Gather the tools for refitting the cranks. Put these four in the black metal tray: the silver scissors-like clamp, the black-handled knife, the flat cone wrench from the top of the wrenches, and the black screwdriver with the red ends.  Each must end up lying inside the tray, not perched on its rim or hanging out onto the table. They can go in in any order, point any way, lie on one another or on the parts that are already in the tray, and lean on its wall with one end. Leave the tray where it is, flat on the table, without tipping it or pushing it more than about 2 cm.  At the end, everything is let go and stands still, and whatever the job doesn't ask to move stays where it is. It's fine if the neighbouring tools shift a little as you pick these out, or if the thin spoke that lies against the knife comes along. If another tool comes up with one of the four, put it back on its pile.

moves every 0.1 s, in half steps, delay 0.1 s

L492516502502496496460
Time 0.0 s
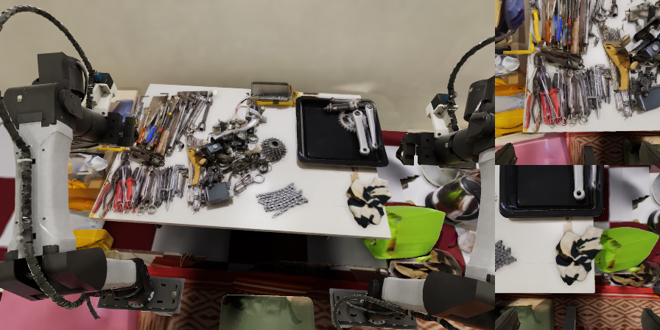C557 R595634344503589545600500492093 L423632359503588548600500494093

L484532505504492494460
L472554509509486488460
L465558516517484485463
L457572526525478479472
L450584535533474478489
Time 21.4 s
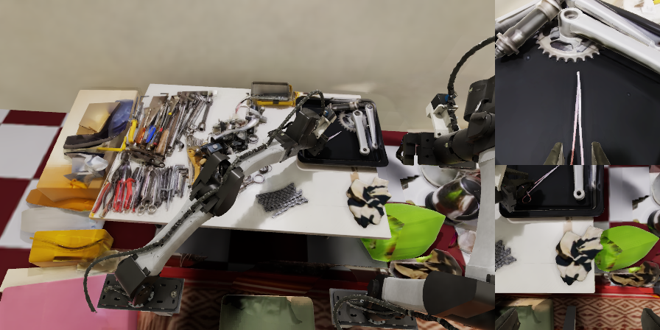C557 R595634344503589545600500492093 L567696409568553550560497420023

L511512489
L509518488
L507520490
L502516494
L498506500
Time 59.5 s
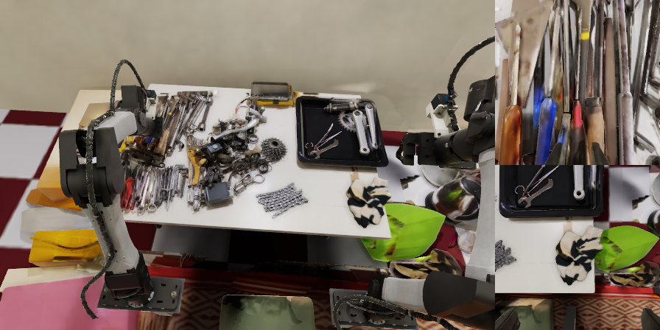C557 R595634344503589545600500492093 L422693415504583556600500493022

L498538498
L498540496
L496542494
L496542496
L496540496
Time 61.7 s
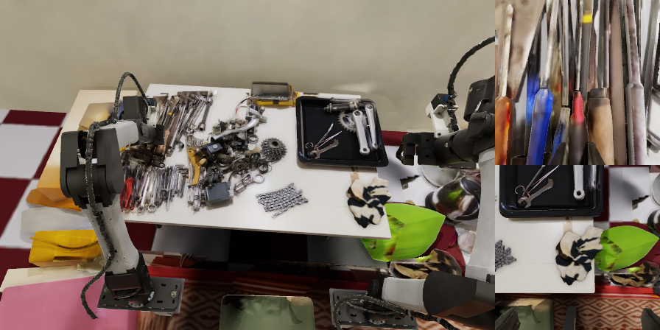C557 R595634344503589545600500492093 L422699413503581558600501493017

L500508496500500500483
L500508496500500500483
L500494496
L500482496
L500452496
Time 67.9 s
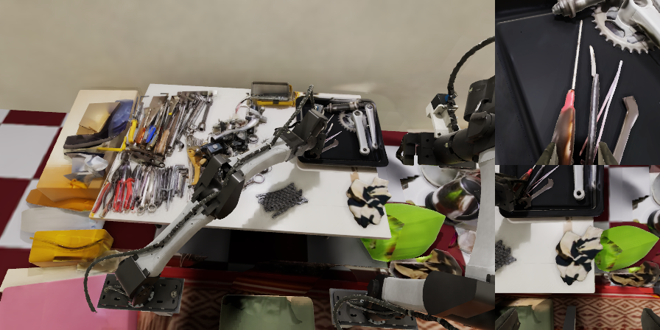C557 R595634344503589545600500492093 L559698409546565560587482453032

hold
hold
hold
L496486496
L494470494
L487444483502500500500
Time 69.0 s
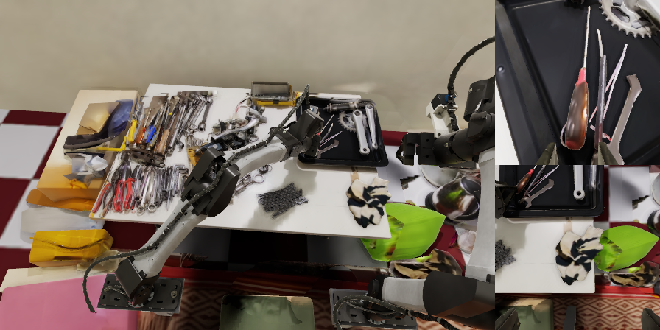C557 R595634344503589545600500492093 L552693403543569558587484454032

L476362453511500491500
L480386455508500492500
L484414461506500494500
L488426467504500496500
L493436476504500496500
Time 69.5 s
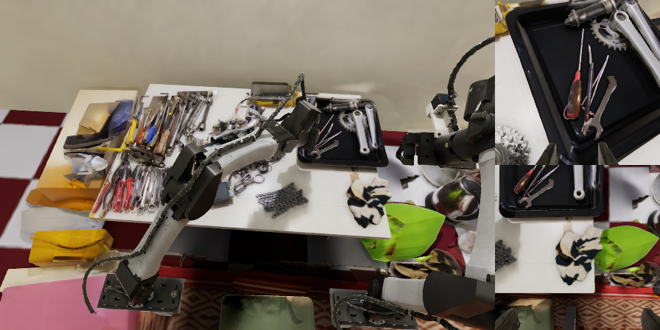C557 R595634344503589545600500492093 L547677396545566560587483454032

L497442482504500496500
L497446484506500496500
L497450484
L499450484
L501444486506502496500
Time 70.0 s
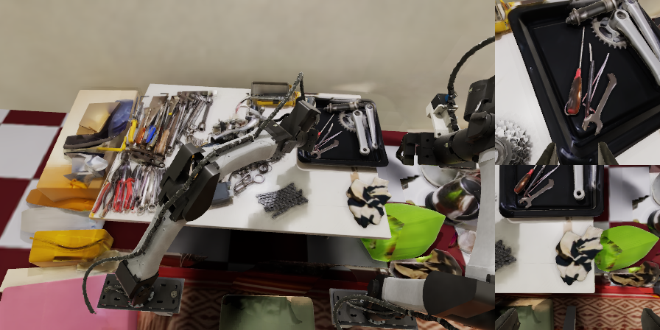C557 R595634344503589545600500492093 L546677395544567560587483455032

L503446490506502496500
L500464494
L498488500
L498504502
L500506502
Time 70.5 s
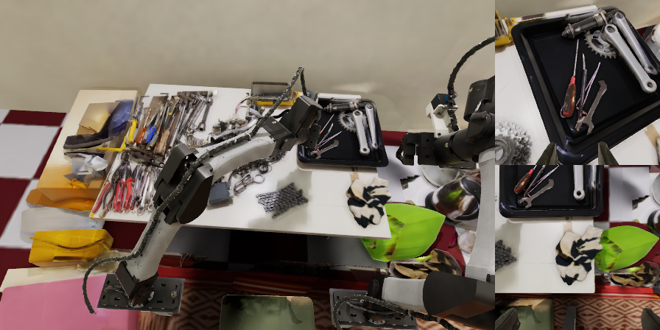C557 R595634344503589545600500492093 L546669394546564562587482454032

L502504502
L502502502
L502504502
L502506502
L502506502
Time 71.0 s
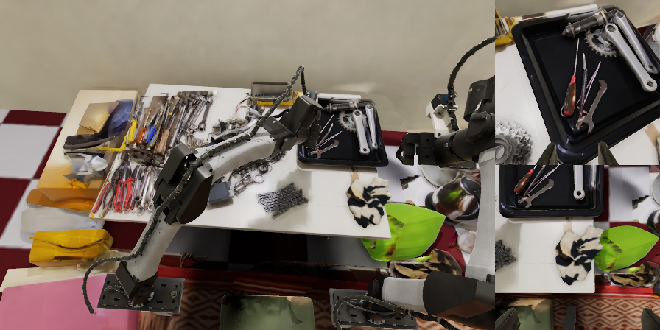C557 R595634344503589545600500492093 L546669393546564562587482454032

L502506502
L502506502
L502508502
L500508502
L500510502
L500510500
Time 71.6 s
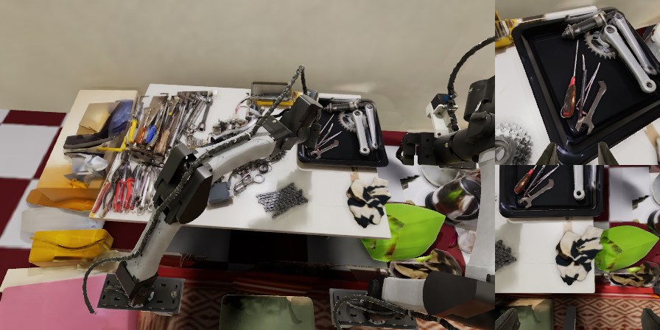C557 R595634344503589545600500492093 L546668394546564562587482453032

L500510500
L500510500
L500510500
L500508500
L500506500
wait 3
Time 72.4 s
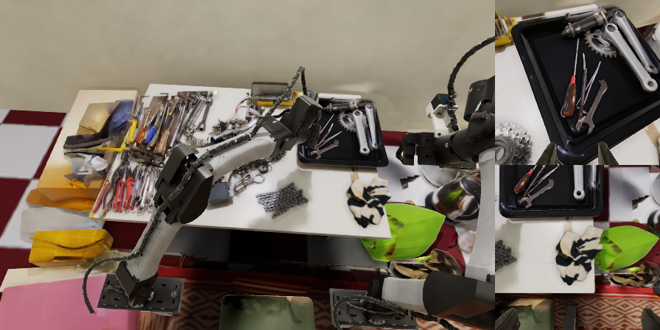C557 R595634344503589545600500492093 L546669394546564562587483453032

hold
hold
hold
hold
hold
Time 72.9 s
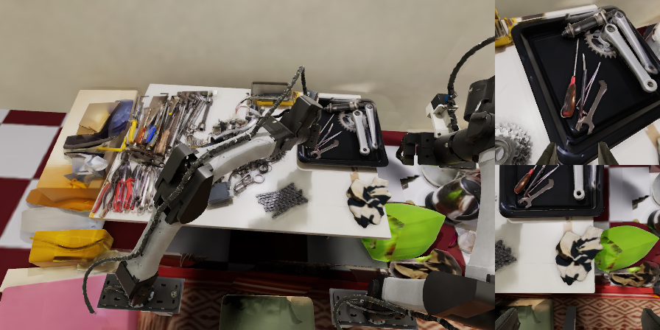C557 R595634344503589545600500492093 L546669394546564562587482453032

done
